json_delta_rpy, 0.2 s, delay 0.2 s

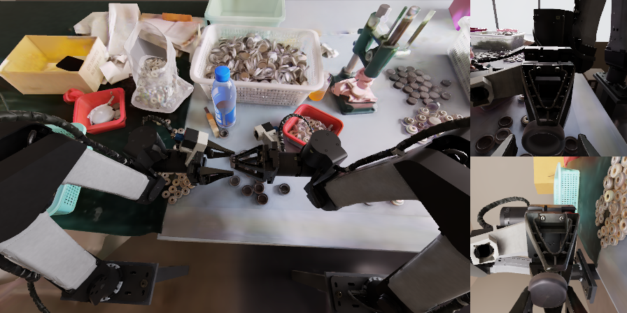R 260 14 134, 0 100 -1, -2 -1 -100, 29. L 261 34 130, -1 -100 -1, -100 1 4, 51. Camera 55 2 550, 47 4 -88, 4 -100 -2

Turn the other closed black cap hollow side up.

{"right": {"grip": 0.25}, "left": {"position": {"x": 0.4, "y": 0.1, "z": 0.3}}}
